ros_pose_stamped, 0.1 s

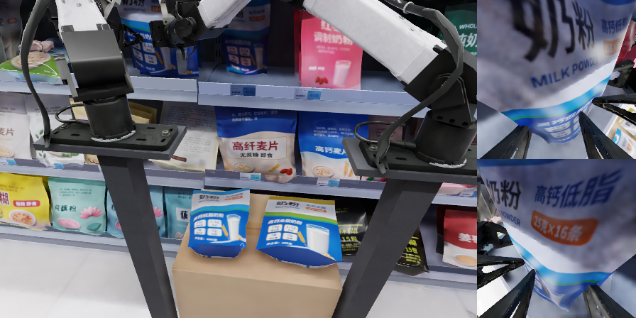R 456 315 142, 78 58 -23, 59 -81 -3, 63. L 457 415 138, 76 -60 -25, -61 -79 4, 62. Camera -362 3 282, 83 9 -56, 12 -99 1
right_pose: {position: {x: 0.4561, y: 0.3149, z: 0.1423}, orientation: {x: -0.748, y: -0.235, z: -0.586, w: 0.202}}
right_gripper: {position: 0.0631}
left_pose: {position: {x: 0.4565, y: 0.4146, z: 0.1378}, orientation: {x: 0.752, y: -0.241, z: 0.576, w: 0.211}}
left_gripper: {position: 0.0619}

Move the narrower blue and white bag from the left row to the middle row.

right_pose: {position: {x: 0.4308, y: 0.3286, z: 0.1719}, orientation: {x: -0.734, y: -0.246, z: -0.589, w: 0.232}}
right_gripper: {position: 0.0576}
left_pose: {position: {x: 0.4361, y: 0.3873, z: 0.1598}, orientation: {x: 0.728, y: -0.254, z: 0.586, w: 0.248}}
left_gripper: {position: 0.0564}
